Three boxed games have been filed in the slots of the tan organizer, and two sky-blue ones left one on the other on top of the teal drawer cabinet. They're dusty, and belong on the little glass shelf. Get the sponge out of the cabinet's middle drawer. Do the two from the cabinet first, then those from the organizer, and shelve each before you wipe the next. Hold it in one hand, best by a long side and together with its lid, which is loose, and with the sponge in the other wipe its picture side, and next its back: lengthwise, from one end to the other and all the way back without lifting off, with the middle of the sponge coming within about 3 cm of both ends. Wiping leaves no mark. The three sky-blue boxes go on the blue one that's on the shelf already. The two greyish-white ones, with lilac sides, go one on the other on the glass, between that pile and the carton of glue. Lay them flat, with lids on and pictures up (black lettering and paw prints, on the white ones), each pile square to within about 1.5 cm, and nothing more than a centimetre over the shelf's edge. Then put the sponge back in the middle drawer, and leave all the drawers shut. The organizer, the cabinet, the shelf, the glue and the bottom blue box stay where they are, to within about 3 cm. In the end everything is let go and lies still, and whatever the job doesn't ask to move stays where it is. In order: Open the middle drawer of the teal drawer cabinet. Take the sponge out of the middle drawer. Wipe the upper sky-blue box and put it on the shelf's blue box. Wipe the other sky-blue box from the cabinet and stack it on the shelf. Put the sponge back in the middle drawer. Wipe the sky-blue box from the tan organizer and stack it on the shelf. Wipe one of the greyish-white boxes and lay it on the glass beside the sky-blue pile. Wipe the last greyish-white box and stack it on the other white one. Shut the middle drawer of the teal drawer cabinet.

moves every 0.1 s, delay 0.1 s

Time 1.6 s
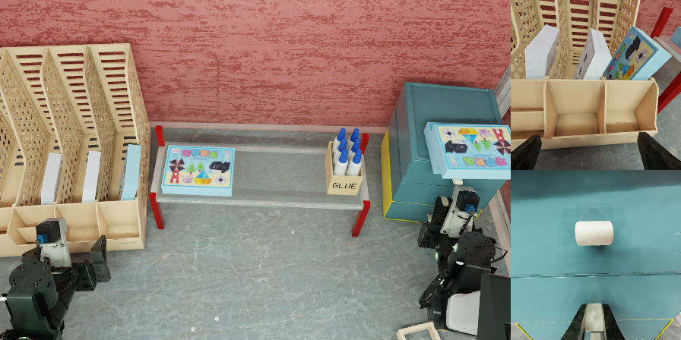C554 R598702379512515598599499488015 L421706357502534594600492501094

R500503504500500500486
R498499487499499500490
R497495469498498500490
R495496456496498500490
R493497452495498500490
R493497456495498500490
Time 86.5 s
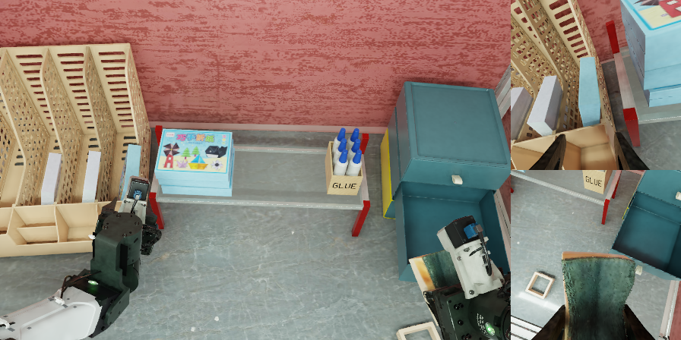C554 R569659315482582555595499533048 L445695371487535593594535500048

R501503492497502501490 L496496506
R500503493 L496496506
R500502494 L496496506
R500502494 L496496506
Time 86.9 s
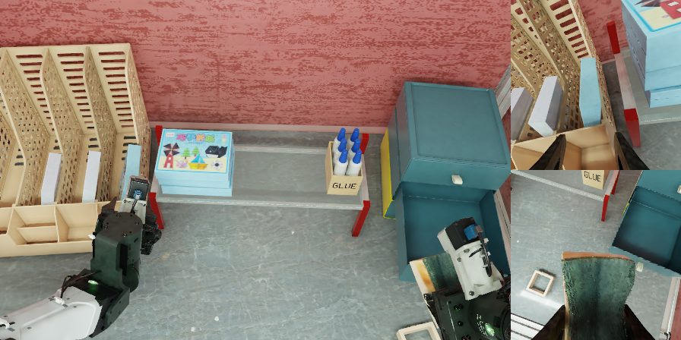C554 R569660314483583554595499532048 L445695371486535593594535501048

R500502494 L496496506
R500502494 L496496506
R500502494 L496497505
R500502494 L496500503
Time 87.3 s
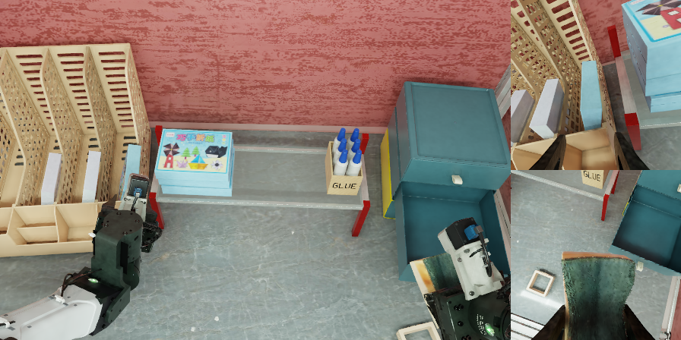C554 R569660314483583553595500531048 L445694372486534593594535502048

R500501495 L497501501
R500501495
R500501495
R500501495
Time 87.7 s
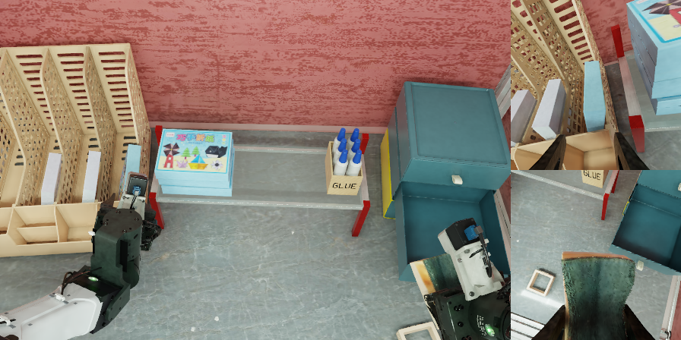C554 R570660314483583553595500531048 L444694372484534593594535503048

R500501495
R499501496
R499500497
R499500498
R499501499
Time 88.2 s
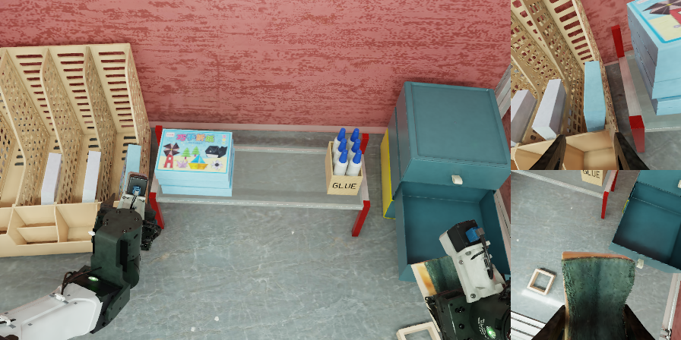C554 R570660313483583553595500530048 L444694373484534593594535503048

R499500499
hold
R499501498500499501505 L499502512502500499500
R498501497 L497504524504499499500
R498500498 L496508530504499499500
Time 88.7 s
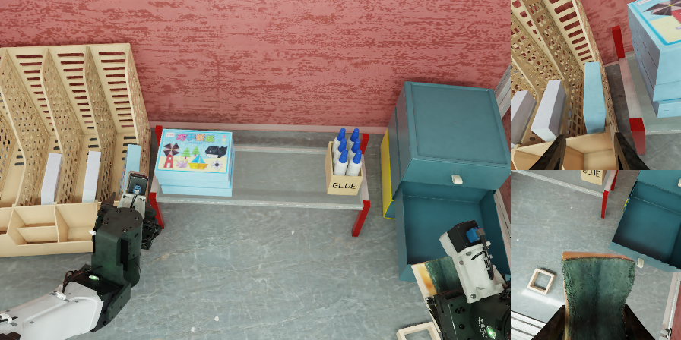C554 R570660313483583553595500530048 L443694374484533593594535504048

R497501498 L497509529503500500500
R497501498 L499506525503501499500
R497501499 L500503523503502499500
R497501499 L501501514502502499500
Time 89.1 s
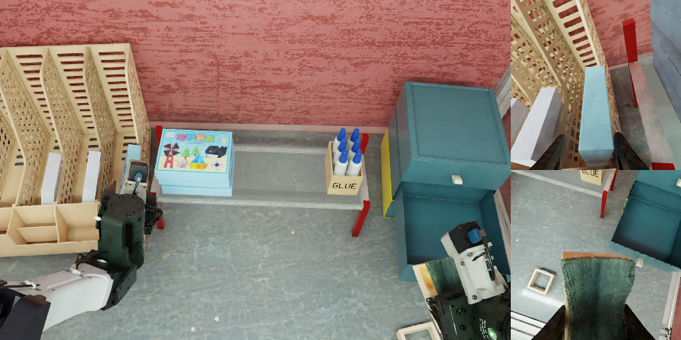C554 R570660312484583553595500530048 L441698384481531593593535507048

R497501499 L502500507
R497501499 L504499502501502499460
R497501499 L504500501501502499460
R497501499 L504500501500502500472
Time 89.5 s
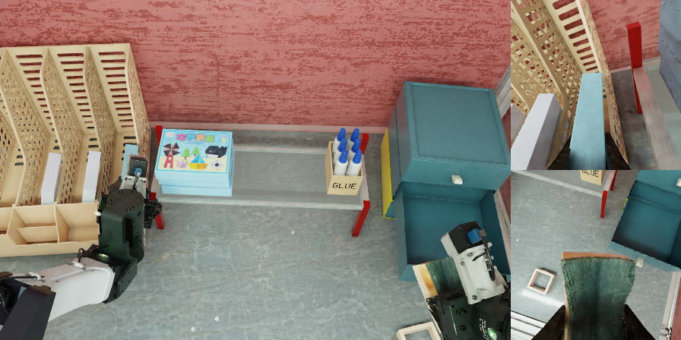C554 R570660312484583553595500530048 L441699386481530593593535508027

R497501499 L504499501501502499475
R497501499 L504498501501502499475
R498501499 L503498501501502499475
R498502499 L503477500502502499490
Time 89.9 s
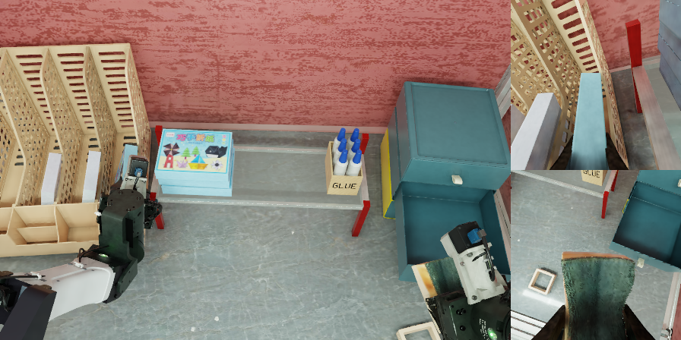C554 R570660312483583553595501530048 L441699386481531593593535508025

R499502499 L503455500504502498490
R499502500 L503438499504502498490
R499502500 L504422497506501498490
R499502500 L505416492506500498490
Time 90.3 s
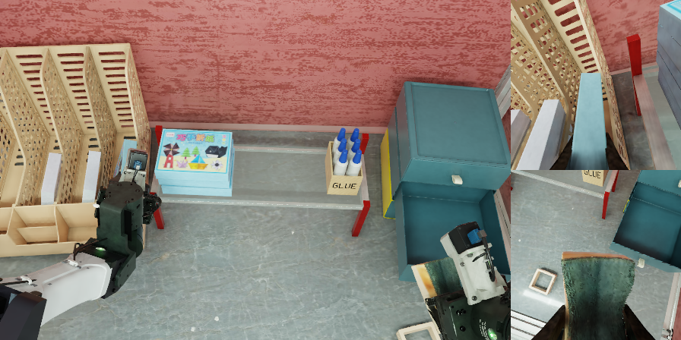C554 R570660312482583553595501530048 L441691387481531593593535507025

R499502500 L506423487503500498490
R499502500 L506448470499499499490
R499502500 L509468456495500500490
R499502500 L514485437495500500490
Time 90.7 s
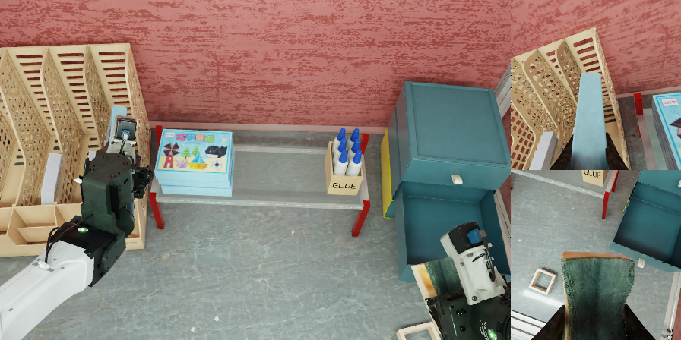C554 R570660312482583553595501530048 L442669384481526595594534510025

R499502500 L516495425496501501490
R500502500 L518500420501504506490
R500502500 L520497422506507510490
R500502500 L522496427512513518490
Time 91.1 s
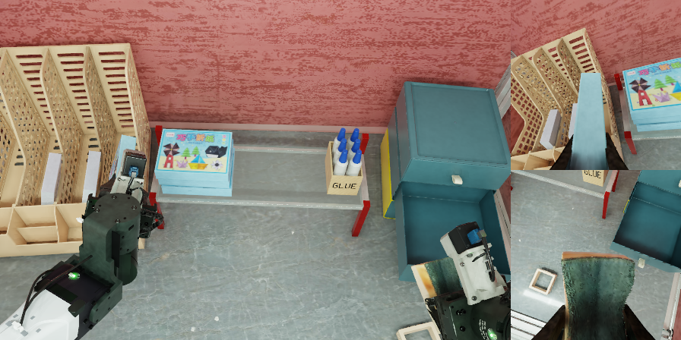C554 R569660312482583553595501530048 L449666362485528595593538503025

L525493431517517523490
L530492440521523527490
L535491447524526528490
L537493462525528530490
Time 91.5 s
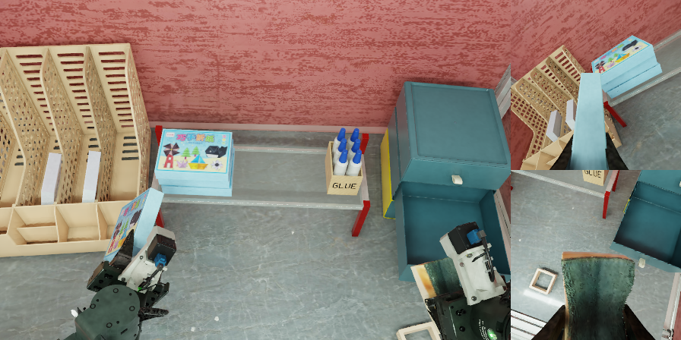C554 R569660312482583553595501531048 L459671339503515599579560488025

L540496471525529530490
R477503510500499499500 L541498484526530530490
R455504521500500498500 L543501492527531530490
R438502528501500498500 L547501496527533530490
